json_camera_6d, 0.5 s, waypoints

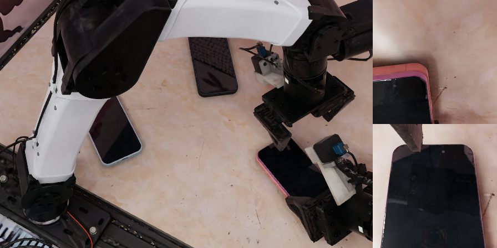R 199 105 727, -43 -18 89, 83 -46 31, 74. L 185 7 731, 17 61 77, 85 -49 19, 88. Camera 702, 0 -51 -86
{"right": {"position": [0.199, 0.105, 0.727], "rotation": [-0.349, -0.871, -0.347, 0.833, -0.458, 0.310], "gripper": 0.074}, "left": {"position": [0.185, 0.007, 0.731], "rotation": [-0.490, -0.629, 0.604, 0.854, -0.485, 0.188], "gripper": 0.088}}

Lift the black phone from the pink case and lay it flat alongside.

{"right": {"position": [0.206, 0.093, 0.727], "rotation": [-0.335, -0.869, -0.365, 0.858, -0.441, 0.263], "gripper": 0.033}, "left": {"position": [0.166, 0.028, 0.741], "rotation": [-0.517, -0.618, 0.592, 0.851, -0.447, 0.277], "gripper": 0.089}}
